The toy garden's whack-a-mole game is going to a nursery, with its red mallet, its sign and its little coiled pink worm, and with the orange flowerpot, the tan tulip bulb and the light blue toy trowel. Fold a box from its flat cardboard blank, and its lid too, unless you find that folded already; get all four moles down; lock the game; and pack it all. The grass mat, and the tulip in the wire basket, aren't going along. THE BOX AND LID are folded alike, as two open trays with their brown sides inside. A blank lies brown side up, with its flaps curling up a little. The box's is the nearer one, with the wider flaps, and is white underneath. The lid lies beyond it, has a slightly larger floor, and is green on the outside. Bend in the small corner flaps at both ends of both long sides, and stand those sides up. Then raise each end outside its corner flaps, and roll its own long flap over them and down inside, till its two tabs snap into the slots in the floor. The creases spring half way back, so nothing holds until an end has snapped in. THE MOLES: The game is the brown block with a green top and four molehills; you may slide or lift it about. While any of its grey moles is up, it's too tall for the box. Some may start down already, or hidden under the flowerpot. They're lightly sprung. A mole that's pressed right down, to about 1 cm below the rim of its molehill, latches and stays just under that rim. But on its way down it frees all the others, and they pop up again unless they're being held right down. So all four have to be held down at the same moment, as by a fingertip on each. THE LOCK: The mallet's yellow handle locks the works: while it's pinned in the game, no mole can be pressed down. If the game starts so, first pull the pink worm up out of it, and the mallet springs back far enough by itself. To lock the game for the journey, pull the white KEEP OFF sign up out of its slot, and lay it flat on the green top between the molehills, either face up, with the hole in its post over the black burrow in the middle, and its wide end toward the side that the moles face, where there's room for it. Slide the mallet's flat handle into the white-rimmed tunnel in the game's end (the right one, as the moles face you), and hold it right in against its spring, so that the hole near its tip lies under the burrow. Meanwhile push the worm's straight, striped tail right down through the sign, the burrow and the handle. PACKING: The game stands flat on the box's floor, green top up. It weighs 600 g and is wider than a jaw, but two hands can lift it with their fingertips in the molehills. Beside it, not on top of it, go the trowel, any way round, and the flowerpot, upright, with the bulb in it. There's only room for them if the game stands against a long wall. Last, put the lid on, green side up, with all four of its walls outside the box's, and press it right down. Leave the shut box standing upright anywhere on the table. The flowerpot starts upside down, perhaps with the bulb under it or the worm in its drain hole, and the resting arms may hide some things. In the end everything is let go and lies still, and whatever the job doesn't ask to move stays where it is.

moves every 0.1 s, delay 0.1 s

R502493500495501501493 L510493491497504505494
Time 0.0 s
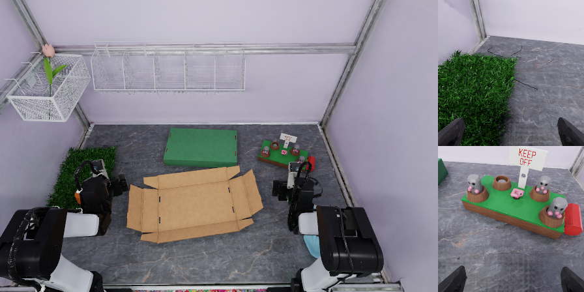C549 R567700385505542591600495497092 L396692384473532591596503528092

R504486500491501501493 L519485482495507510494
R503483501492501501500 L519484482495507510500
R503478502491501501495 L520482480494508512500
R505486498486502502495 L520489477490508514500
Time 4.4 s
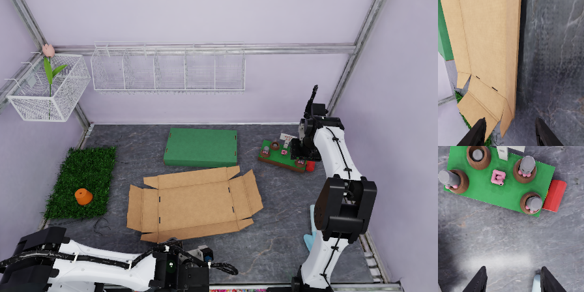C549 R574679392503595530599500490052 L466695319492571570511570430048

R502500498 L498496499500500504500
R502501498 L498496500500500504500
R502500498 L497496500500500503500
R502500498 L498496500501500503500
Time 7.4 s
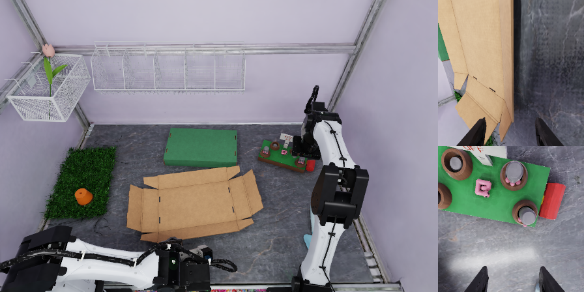C549 R579686400504597523598501479046 L465699321490572569509570429048

R510512506495508500500 L498513511
R509512501494507500500 L499511510
R507510500495506500500 L499510509
R507509503495506500500 L497510510
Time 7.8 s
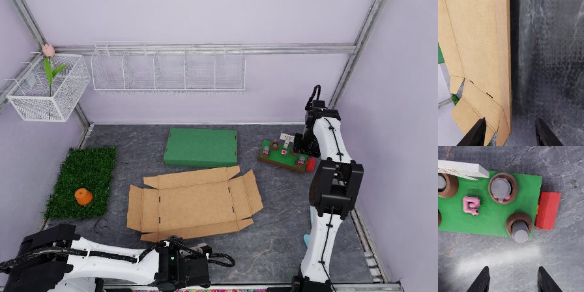C549 R582689404504598520596502471046 L464702324490572569509570429048

R507509501495505500500 L496509509
R506509500495504499500 L497508508
R506509498495504499500 L497508508
R505508499495504499500 L496508508
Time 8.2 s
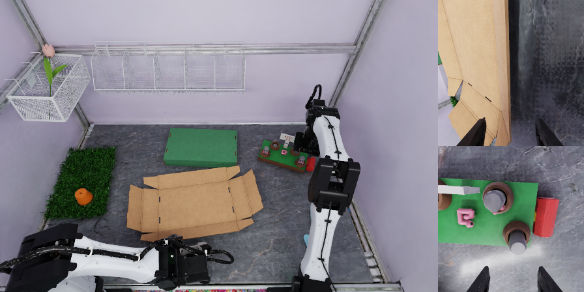C549 R583691406504598518594502467046 L464704325490572569509570429048

R506508500496504500500 L496508508
R505507498496503499500 L496507507
R503506495496502499500 L496505505
R502504495497501499500 L496504504
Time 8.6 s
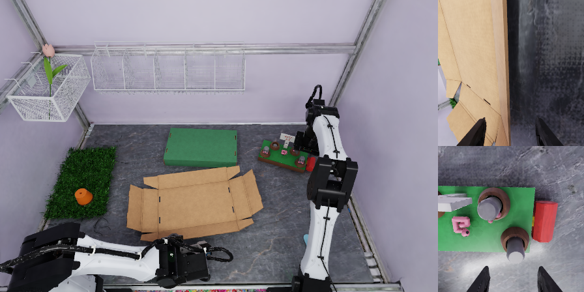C549 R584693407505599516593501464046 L464706326491572569509570429048

R501503495 L496504504
R501502496 L496503504
R501502496 L495503503
R501502496 L495503503
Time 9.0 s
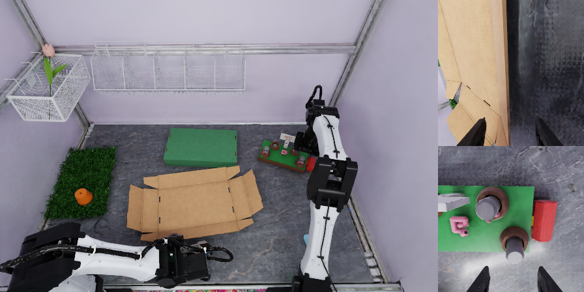C549 R585693407505599516593501464046 L464706326491572569509570429048

R501503496 L495503503
R501502496 L495503503
R501502496 L495503503
R501502496 L495503503
R501502496 L496503503
R501502496 L498501503
R501502496 L499500502
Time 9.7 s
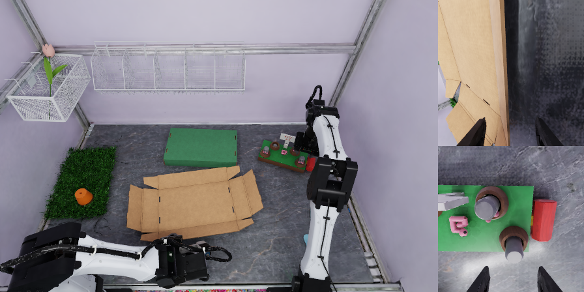C549 R585693407505599516593501464046 L463707327490571569508570429048

R501502496
R501502496
R501502497
R500502497
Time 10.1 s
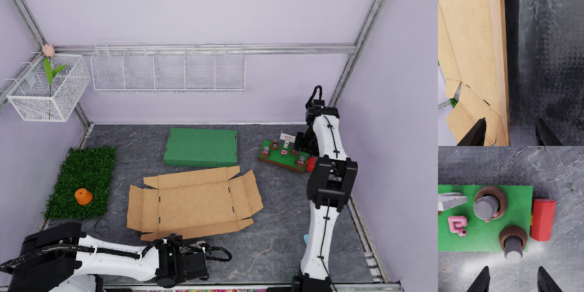C549 R585693407506599515593500464046 L463707327490571570508570429048

R500502498
R500502498
R500502498
R500502498
R500502498
R500502498
R500502498
R500502499
hold
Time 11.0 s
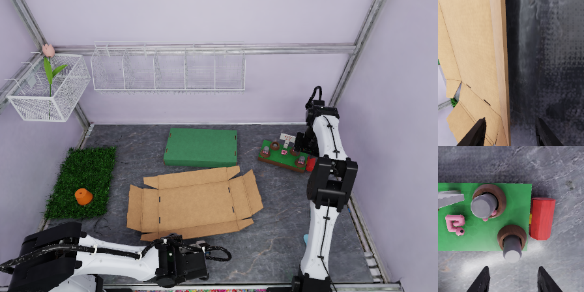C549 R585694406506599514593500464046 L463707327490571570508571430048

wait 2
R499508500 L499500508500500500494
R499516500 L498501516500500500494
R500515501 L499500515
R500510505 L502499514
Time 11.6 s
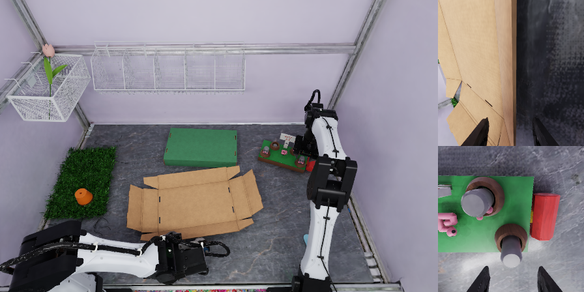C549 R584699404505599509593499464046 L461707331487571570509571430042

R501506510505500499500 L504499513
R501507509505500499500 L503499514
R501503508504500499500 L503499510
R500498508504500499500 L506501502499502498486
